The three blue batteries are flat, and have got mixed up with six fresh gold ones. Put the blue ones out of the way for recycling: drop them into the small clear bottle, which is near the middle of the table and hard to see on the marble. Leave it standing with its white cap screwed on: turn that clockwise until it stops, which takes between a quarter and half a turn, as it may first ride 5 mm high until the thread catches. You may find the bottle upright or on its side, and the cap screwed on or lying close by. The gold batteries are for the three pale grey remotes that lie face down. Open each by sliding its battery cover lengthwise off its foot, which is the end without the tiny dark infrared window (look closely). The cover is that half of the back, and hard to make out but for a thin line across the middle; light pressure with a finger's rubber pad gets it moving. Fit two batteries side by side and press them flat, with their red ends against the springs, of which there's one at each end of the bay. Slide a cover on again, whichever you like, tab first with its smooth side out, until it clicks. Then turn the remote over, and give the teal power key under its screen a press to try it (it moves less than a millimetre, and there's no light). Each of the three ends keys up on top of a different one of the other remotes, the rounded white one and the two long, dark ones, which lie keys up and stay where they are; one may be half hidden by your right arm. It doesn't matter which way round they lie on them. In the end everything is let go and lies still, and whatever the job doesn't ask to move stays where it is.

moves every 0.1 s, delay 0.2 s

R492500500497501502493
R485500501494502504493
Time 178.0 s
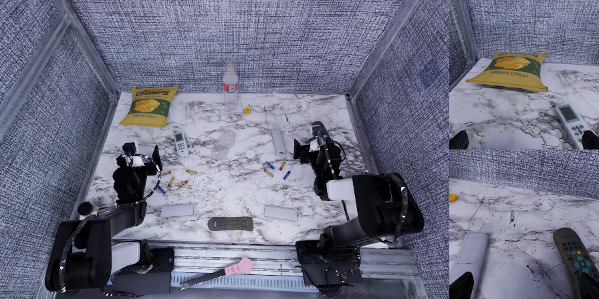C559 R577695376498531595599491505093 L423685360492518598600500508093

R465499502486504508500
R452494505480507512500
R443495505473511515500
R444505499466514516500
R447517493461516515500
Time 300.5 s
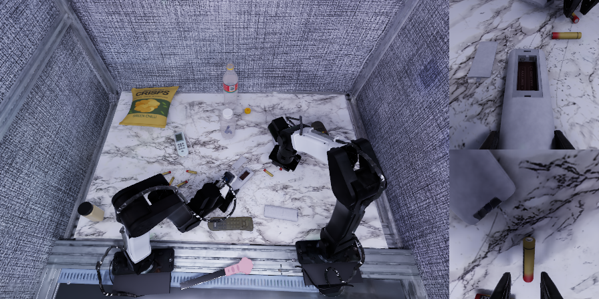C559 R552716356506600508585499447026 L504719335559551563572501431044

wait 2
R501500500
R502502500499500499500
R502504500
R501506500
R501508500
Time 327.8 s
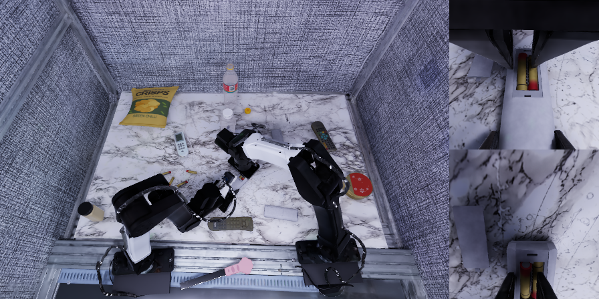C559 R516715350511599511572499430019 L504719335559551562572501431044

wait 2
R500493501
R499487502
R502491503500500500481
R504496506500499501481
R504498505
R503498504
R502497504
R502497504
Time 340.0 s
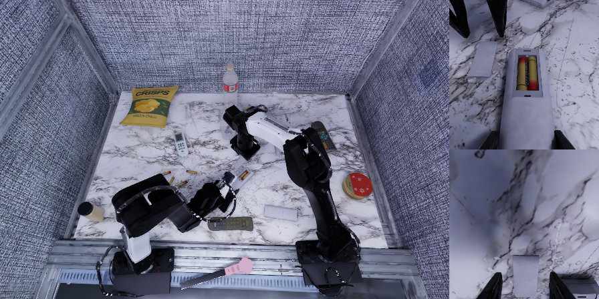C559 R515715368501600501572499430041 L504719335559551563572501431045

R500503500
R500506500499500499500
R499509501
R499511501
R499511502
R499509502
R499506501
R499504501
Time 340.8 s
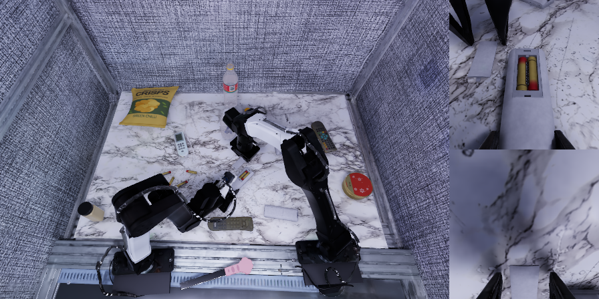C559 R515719367502600499572498430041 L504719335559551563572501431045

R499503501
R499502501
R500502500
hold
hold
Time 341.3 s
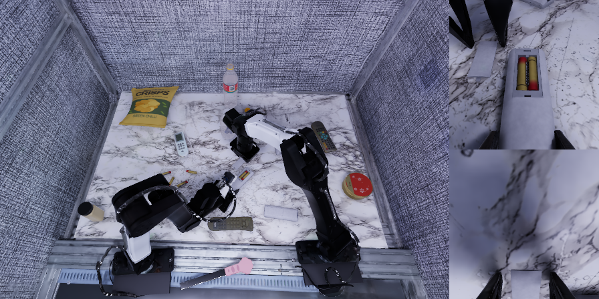C559 R515719368502600500572498430041 L504719335559551563572501431045

hold
hold
R500500500500500500471
R500500500500500500471
R500500500500500500485
R500500500500500500488
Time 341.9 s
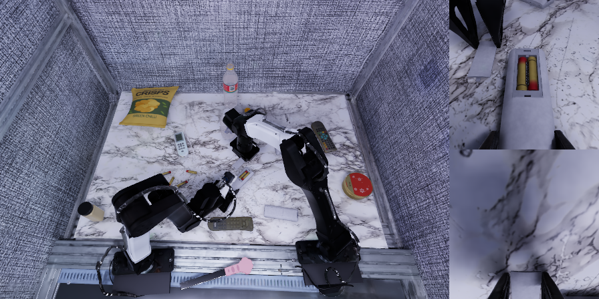C559 R515720368502600500572498430025 L504719335559551562572501431044

R500500500500500500488
R500500500500500500488
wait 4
R500493500
R500485500
R506473491
R510460484
R518462472
R523464464503499502490
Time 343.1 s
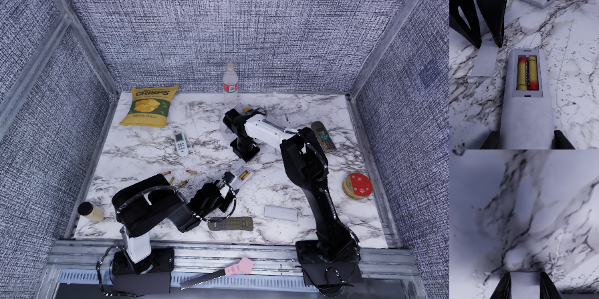C559 R516719366503600498572496430025 L504719335559551562572501431044

R518477472503499503490
R509491484503499502490
R497498499504499503490
R495499502504499503490
R494497503504499504490
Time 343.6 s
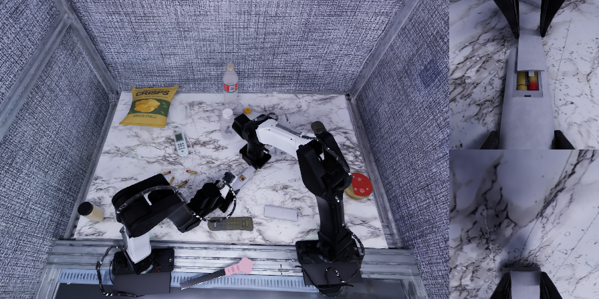C559 R525714355505600496571494430025 L504719335560551562572501430044

R494497502504499503490
R495496502503499503490
R495496502503499502490
R494496502503499502490
R495496502503499502490
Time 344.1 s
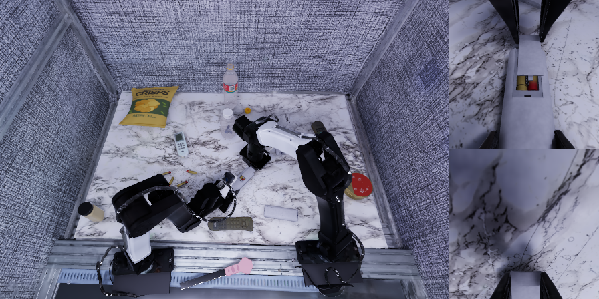C559 R525715355504600498571496430025 L504719335560551562572501430044

R495496502503499502490
R494496502503499502490
R495496502502499502490
R495496502502499502490
R495496501
R496496501
R498497500
R500496500
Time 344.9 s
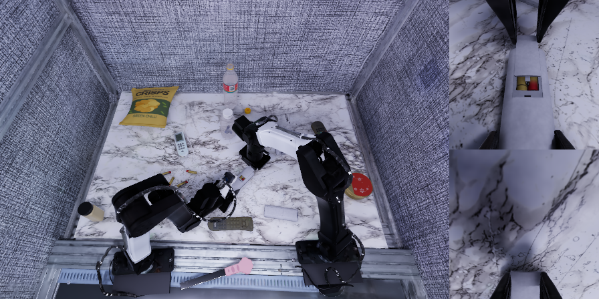C559 R524715356503600500572498430025 L504719335560551562572500430044

R501496500
R501496500
R500496501
R498496502
R498496502
R498496502
R499497501
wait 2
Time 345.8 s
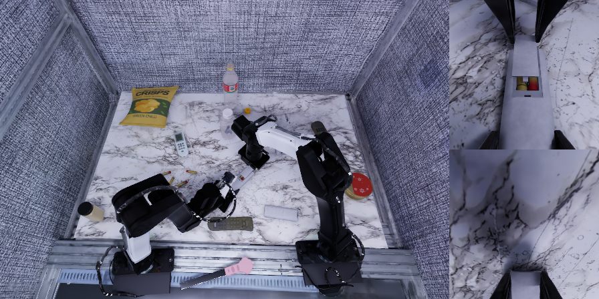C559 R523714356502600501572499431025 L504719335559551562572500431044

hold
hold
hold
hold
hold
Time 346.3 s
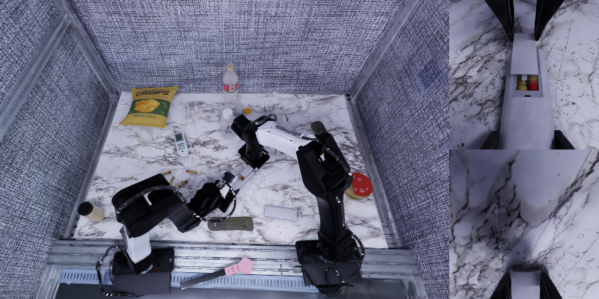C559 R523714356502600500572499431025 L504719335559551562572500431044

hold
R500501499
R501501499
hold
hold
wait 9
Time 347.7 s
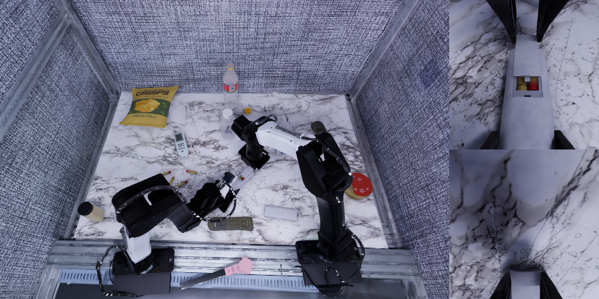C559 R523714356502600500572498431025 L504719335559551562572501431044

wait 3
R505501504500500500521
R509501509500500500521
R511504511497500503515
R512506512494500505500
R508508510491499508500
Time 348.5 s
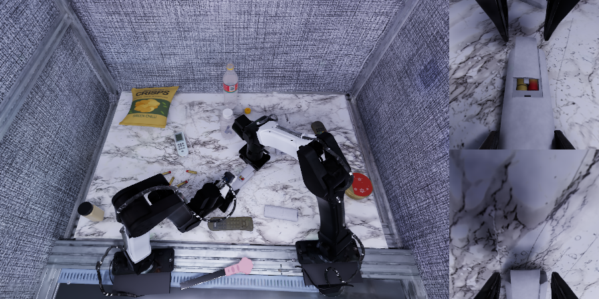C559 R524714357502600500572499430044 L504719335559551562572501431044

R503511506489498509500
R499513503488497509500
R499516499487497508500
R499514497490497505460
R499511496493498502460
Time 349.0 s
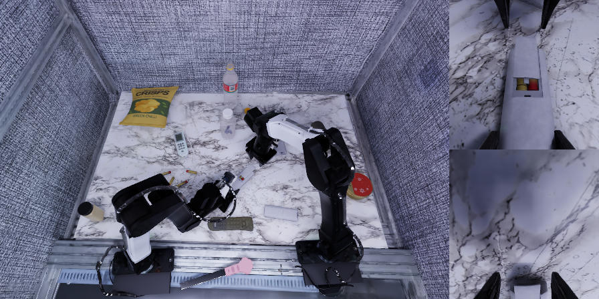C559 R528715361491599493571502429044 L504719335559551562572501431044

R498509497495498500478
R499509498496498500500
R499509498496499499500
R500509498496499499500
R501508498497499499500
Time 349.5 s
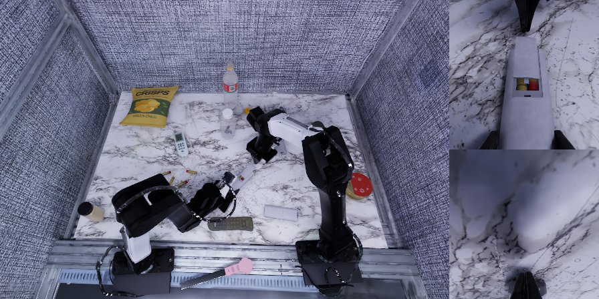C559 R528716361487598489571501430000 L504719335559551562572501431044

R501505498
hold
hold
hold
R502500503 L500495500503500502490
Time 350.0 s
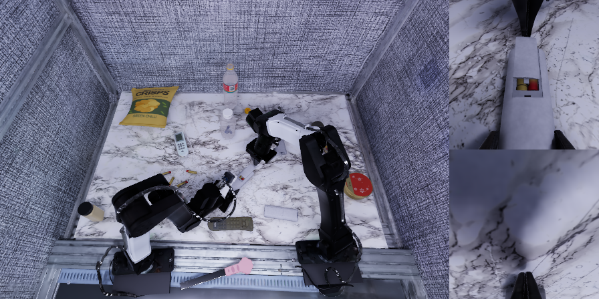C559 R528718360488598486572499431000 L504719335559551562572501431044

R504499505 L500491500505500505490
R505498507 L500485499510500511490
R507497507 L500480500514500515490
R505498504 L502480502518500519490
R503499501 L503481505522500520490
L503481506524499521490
L503482506525499522490
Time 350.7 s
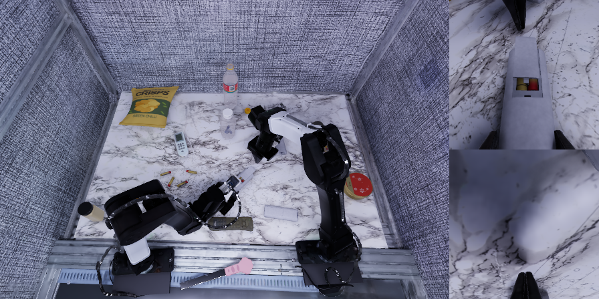C559 R529717362487598486572499431000 L503718333552553567570519431045

L503482508523499519490
L503483509521499516490
L502485509516499510490
L501486509511498505490
L502487508508498501490
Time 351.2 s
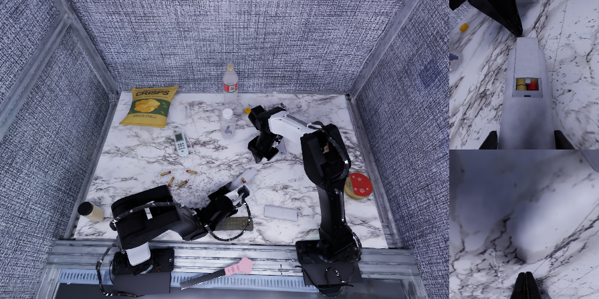C559 R529717362488598486572499431000 L504716332540547579558553438045

L503487507506498499490
L503488507501498493490
L503489508496498488490
L504491506490499481490
L504492506484499475490
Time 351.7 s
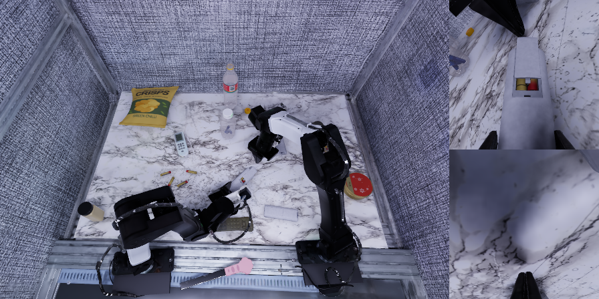C559 R529717362488598486572499431000 L503716333539546580557556440045

L504492504481500471490
L506492501479500469490
L507493499479501469490
L509493498480502470490
L510496497486502477490
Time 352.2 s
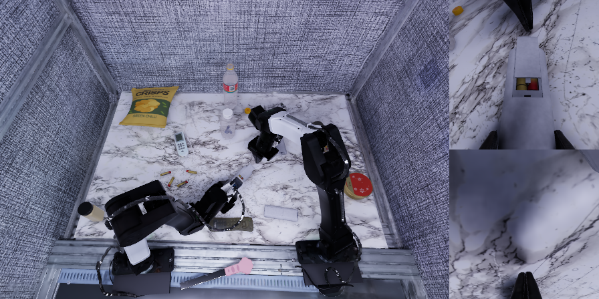C559 R529717362488598486572499431000 L502717335547553571569528433044

L510499497492503483490
L510502497497503488490
L510504497499503491490
L507502497500503494490
L505501496499503496490
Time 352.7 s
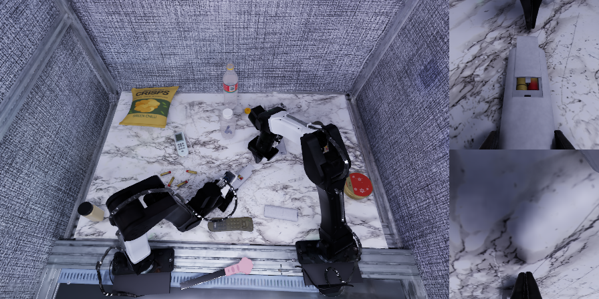C559 R529717362488598486572499431000 L503719335556553564573505432045

L503501496499503497490
L503501496499502497490
L503501496499502497490
L503501496499502498490
L503501496499502498490
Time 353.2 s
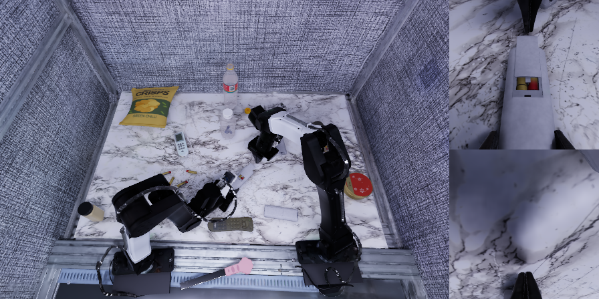C559 R529717362488598486572499431000 L504719336558551564573503432045

L503501496499502498490
L502500496
L501500497
L501500498
hold
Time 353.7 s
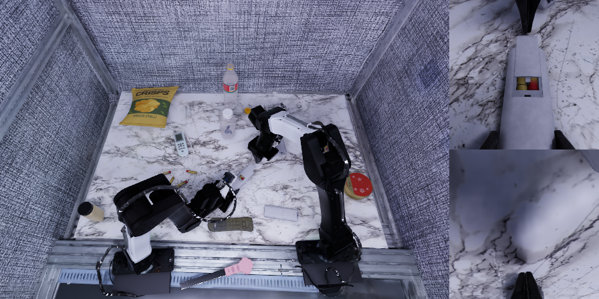C559 R529717362488598486572499431000 L504719335559550563573501431045

hold
R497500497
R495500494
R492500491
R489500488
R487500485
R486500484
R488497486
R488495488
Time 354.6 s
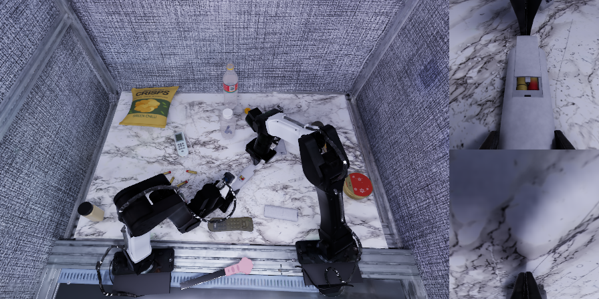C559 R527718360488598485573498431000 L504719335560550563572501431045

R491494492 L503494503501500498490
R494492495 L505488505503500497490
R492490491499501503500 L509478510506500494490
R489489484497500504500 L513469514509500490490
R483487475493499506500 L516463516510500488490
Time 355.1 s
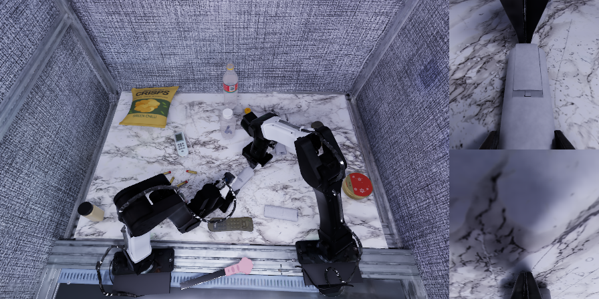C559 R524719357489598484573497431000 L504719335560550563572501431045

R478486465489498508500 L519457519512499487490
R472484456486497511500 L518457519512499487490
R467483447482497513500 L518458519512499487490
R464482442480496514500 L518458519512499487490
R464481439479496514500 L517458519512498487490
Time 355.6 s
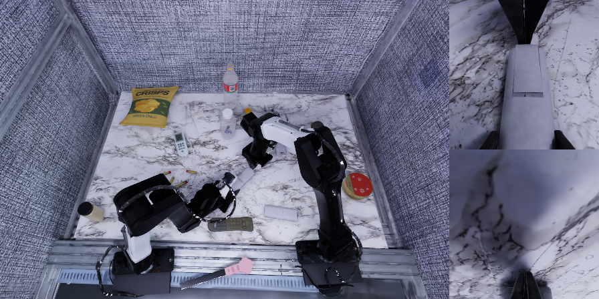C559 R524719356489598482572496431000 L504719335560550562572500430045

R464481439479496514500 L518458519512498487490
R464481440479496514500 L517458519512498487490
R464481440479496514500 L517458520512498487490
R464481440479496514500 L517458520512498487490
R464481440479496514500 L517458519512498487490
R464481440479496514500 L518458519512498487490
R464481440479496514500 L517458519512498487490
R464481440479496514500 L517458520512498487490
R469483447482496513500 L515462518511498489490
R473484454484496511500 L513467515509499490490
R483486472491498507500 L508480509506499494490
R494489490498499503500 L503492504502499498490
R508482499505500499500 L501496502501499500490
R522474508512501494500 L499501500500499501490
R532457504519501496500
R538444500526502498500 L498500501
R526443493530503511500 L498491502
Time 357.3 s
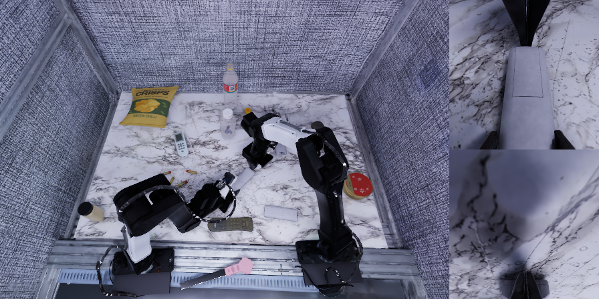C559 R525716355490598485572497431000 L504719335561550562571500430045

R510447490532503522500 L498482502
R494457488531502531540 L498465502495495493490
R482461489530501537540 L499449504493490484490
R476460491530501541540 L501442506489484472490
R472456492530501544540 L502441510487479464490
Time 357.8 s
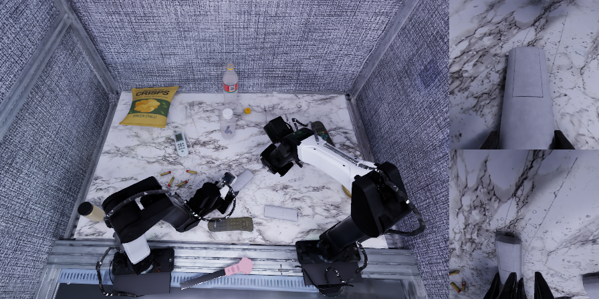C559 R534698344470594519566535434039 L503716331560556557572495430045

R471450491531500545540 L500447511484477459490
R470446490531500546523 L499449511483476456490
R467443490531499546507 L500444512483476454490
R464440490532499547500 L503437514484476452490
R459445500528499541500 L504432515484477450490
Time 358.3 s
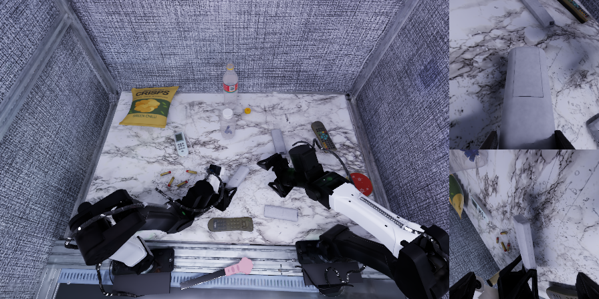C559 R530691336438565544541575449088 L502707330564552557577456453044

R457447509524500535500 L502432514484478450490
R462449519520502527500 L500434513483480450490
R470457520516503521500 L500434513483481449490
R483458515514504517500 L500432512483482449490
R490458510513503514500 L500430512483484448490
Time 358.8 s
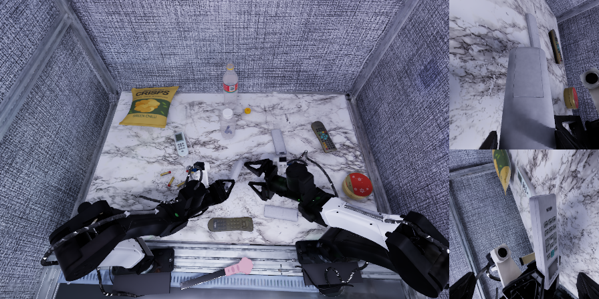C559 R514687336420532551516593466089 L501695330570540560551414497044

R494461506511502512500 L500432512488486454490
R496467504509502510500 L500436512492488460490
R497471503508501509500 L500445511499491470490
R497473502508501508500 L500450511504493477490
R498476502507501507500 L500454512508494483490
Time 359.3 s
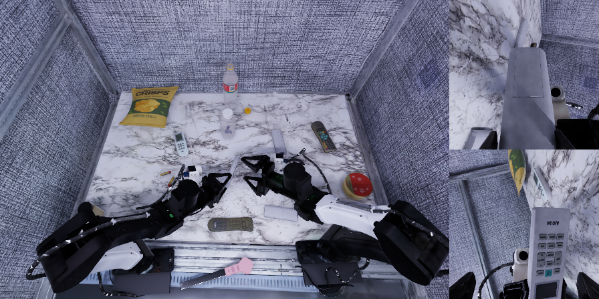C559 R512682338420525554510595470089 L500686330573531561516406530045

R498481501506501506500 L500454512511495485490
R499487501504500504500 L500454512512495486490
R500494500 L500454512513495487490
L500457511512496488490
L500464510511496490490
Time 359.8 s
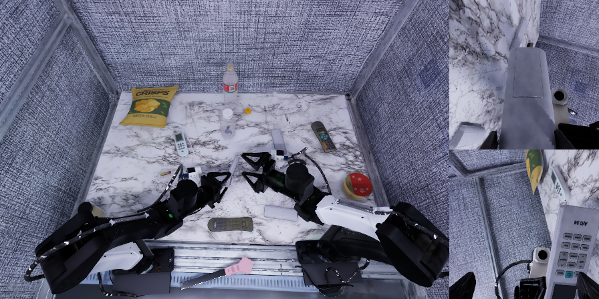C559 R512676339419516556503597477089 L501684330574528561509406532044

R500503500 L501472508508497493490
R500503500 L502479506506498495490
R500503500 L502485503504499496490
R500503500 L502490502503500497490
R500503499 L501495500
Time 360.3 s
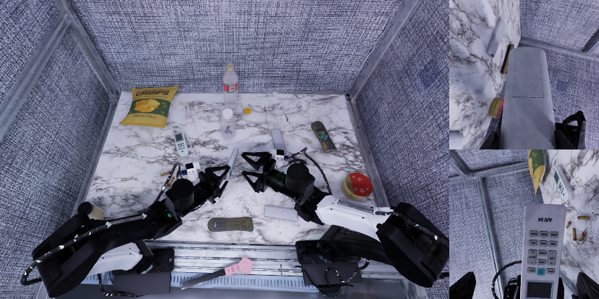C559 R512676339419515556503597478089 L500676333573517566501403525044

R500503499
R500503499
R500503499 L501502499
R500503500 L501502499
R500503500 L501502499
R500503500 L501502499
R500503499
R500502500
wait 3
R496502502
R492502504
R488501507
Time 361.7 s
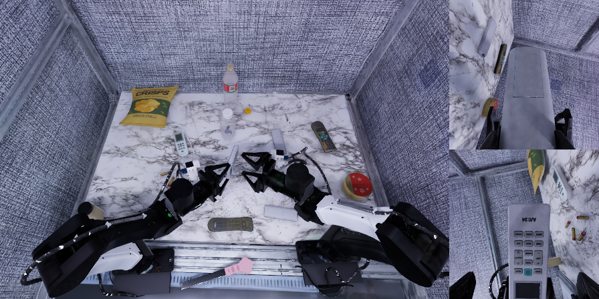C559 R512676339419516556503597477089 L500675333574515566499403523044

R486495509
R484490509503500502500
R484490510503501502500
R485490510504501502500
R486492510503502502500
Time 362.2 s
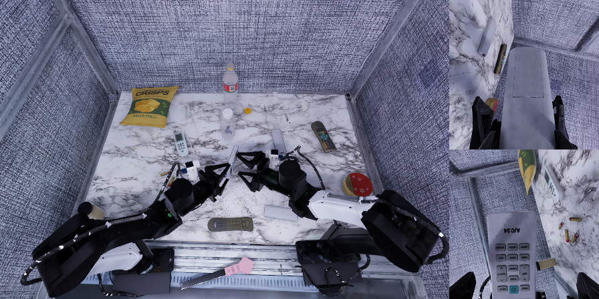C559 R507680342418520554507596474089 L500675333574515566499403523044

R491493507503502502500
R495491505503502503500
R498490503503502503500
R499491503503502502500
R499492503503502502500
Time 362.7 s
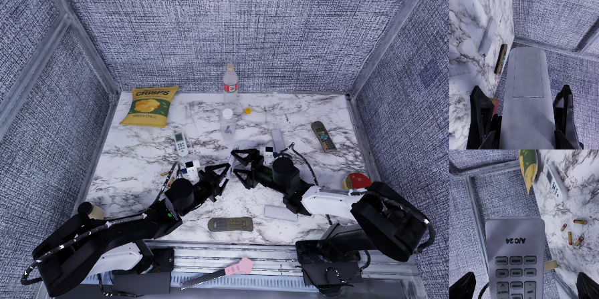C559 R504680343418520554507596474089 L500675333573515566499403523045

R499492503503502502500
R499493502502501502500
R499495502
R499497501
hold
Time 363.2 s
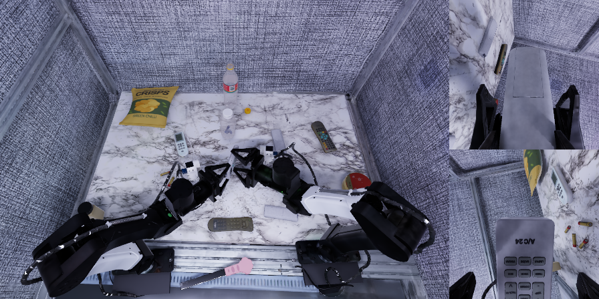C559 R504678344419518555505597476089 L500675333573515566499403524045

hold
hold
hold
R500501500500500500460
R500501500500500500460
R500501499500500500460
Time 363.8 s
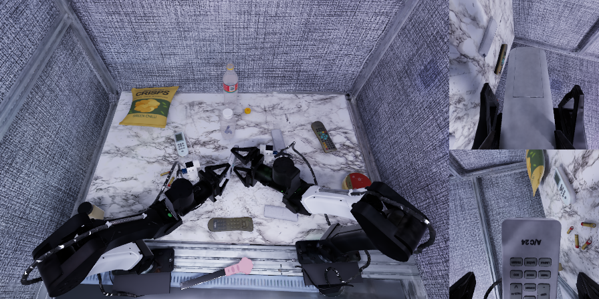C559 R504678344419517556504597477070 L500675333573515566499403524045

R500500499500500500480
R500499499500500500487
R500499499500500500487
R500499499500500500487
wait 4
L500501500499500501520
L500501500499500501520
